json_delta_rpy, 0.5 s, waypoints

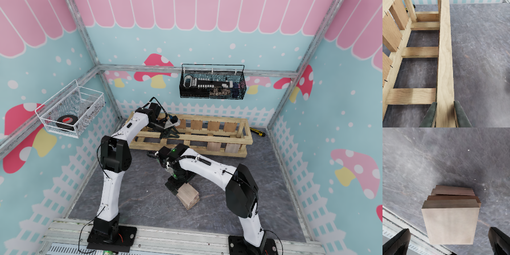R 199 15 112, -4 -3 -100, 77 -64 -1, 93. L 459 70 175, -1 -84 -54, -100 1 -1, 19. Camera -105 -41 824, 70 4 -72, 7 -100 1

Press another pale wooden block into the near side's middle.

{"right": {"position": {"x": -8.1, "y": -9.6, "z": 3.1}, "rotation": {"roll": -2.2, "pitch": 2.0, "yaw": 1.1}, "grip": 1.00}, "left": {"position": {"x": -1.0, "y": 0.6, "z": 0.0}, "rotation": {"roll": 0.1, "pitch": -0.1, "yaw": -0.3}, "grip": 0.00}}
